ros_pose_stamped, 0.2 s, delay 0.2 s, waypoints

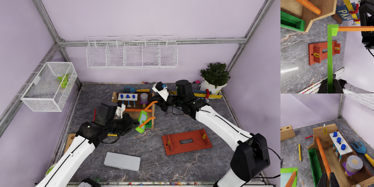R 397 10 263, 34 87 -37, 93 -37 -2, 3. L 261 90 252, 35 -73 -59, 12 -59 80, 7. Camera -60 60 872, 64 1 -77, 0 -100 -2
right_pose: {position: {x: 0.3973, y: 0.0102, z: 0.2627}, orientation: {x: -0.686, y: -0.462, z: -0.461, w: 0.322}}
right_gripper: {position: 0.0034}
left_pose: {position: {x: 0.2610, y: 0.0896, z: 0.2517}, orientation: {x: 0.882, y: 0.133, z: 0.135, w: 0.432}}
left_gripper: {position: 0.0067}

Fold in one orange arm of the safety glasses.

right_pose: {position: {x: 0.3273, y: 0.0301, z: 0.2727}, orientation: {x: -0.685, y: -0.464, z: -0.460, w: 0.322}}
right_gripper: {position: 0.0023}
left_pose: {position: {x: 0.2602, y: 0.0897, z: 0.2520}, orientation: {x: 0.881, y: 0.132, z: 0.133, w: 0.436}}
left_gripper: {position: 0.0000}
